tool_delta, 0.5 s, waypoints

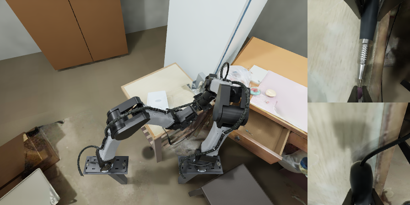R 256 816 482, -21 98 5, 51 15 -85, 22. L 169 820 422, 31 78 54, 66 23 -71, 8. Camera 835, 1 84 54, 100 -1 0

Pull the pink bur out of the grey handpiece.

R501499499500500500493 L487496491500500500492
